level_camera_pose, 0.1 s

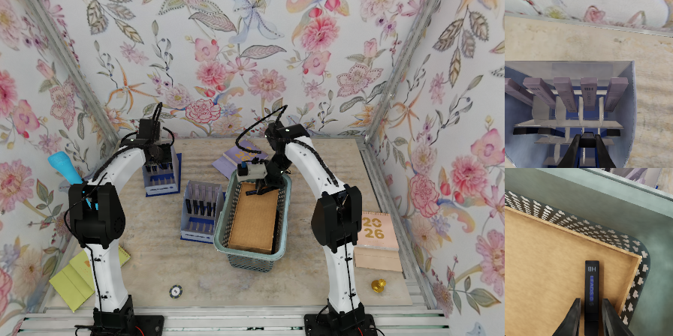R 17 719 493, -45 88 -12, -19 3 98, 20. L -354 763 675, -11 81 58, 99 2 16, 13. Camera 884, -1 78 63, 100 1 0
R504680373455588488481503598020 L411691419489581558599502516013

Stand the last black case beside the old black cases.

R505679373455589491481500598020 L412694419490581558599501515008
